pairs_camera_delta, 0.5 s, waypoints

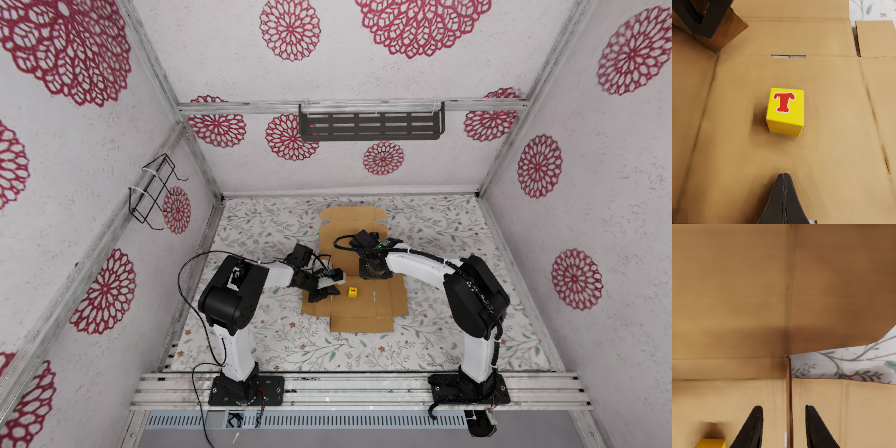R 127 162 943, 5 32 95, 100 -1 -5, 31. L 1 232 940, 78 41 48, -2 77 -63, 0. Camera 891, -2 -63 -78

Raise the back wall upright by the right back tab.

R: position x=+0 y=+1 z=+0 rotation rx=+0.2 ry=+0.7 rz=+0.0 grip=-17 | L: position x=+0 y=+0 z=+0
